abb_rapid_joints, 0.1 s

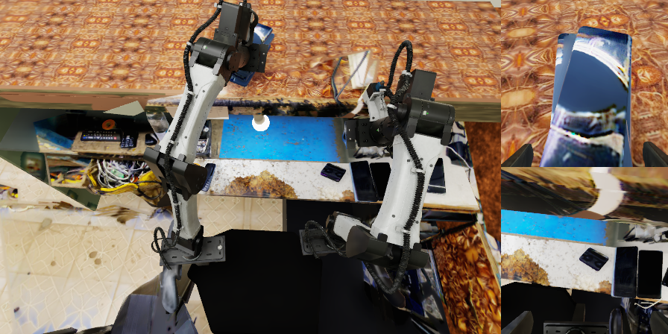R joints -21 64 92 -91 -10 -18, 199 -272 314, 48 1 -88, 1 -100 0, 94. L joints -28 109 133 -61 -8 -6, 450 18 386, 77 -24 -59, -30 -95 0, 89. Camera -169 43 875, 47 -2 -88, -7 -100 -1
T_ROB_R: MoveAbsJ [-20.5,64.1,91.8,-90.9,-10.1,-18.3], vmax, fine, tool0;
T_ROB_R: g_MoveTo 94.0;
T_ROB_L: MoveAbsJ [-28.1,108.7,133.3,-61.1,-8.5,-6.2], vmax, fine, tool0;
T_ROB_L: g_MoveTo 89.1;

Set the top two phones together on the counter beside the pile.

T_ROB_L: MoveAbsJ [-28.1,108.7,133.3,-61.0,-8.5,-6.2], vmax, fine, tool0;
T_ROB_L: g_MoveTo 89.5;
